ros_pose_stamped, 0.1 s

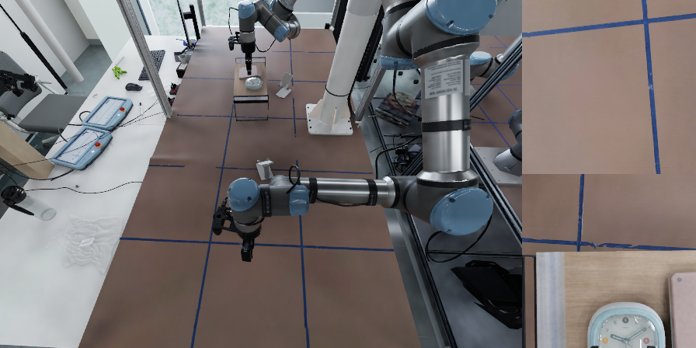R 483 -104 255, 0 0 -100, 6 -100 0, 45. L 412 868 226, -4 7 -100, -11 -99 -7, 88. Camera 371 1116 1007, 2 -56 -83, -100 -4 0
right_pose: {position: {x: 0.4828, y: -0.1039, z: 0.2552}, orientation: {x: 1.000, y: 0.029, z: 0.001, w: 0.001}}
right_gripper: {position: 0.0446}
left_pose: {position: {x: 0.4123, y: 0.8682, z: 0.2258}, orientation: {x: -0.998, y: 0.054, z: 0.021, w: 0.036}}
left_gripper: {position: 0.0882}

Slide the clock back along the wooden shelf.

right_pose: {position: {x: 0.4978, y: -0.1057, z: 0.2341}, orientation: {x: 1.000, y: 0.029, z: 0.001, w: 0.003}}
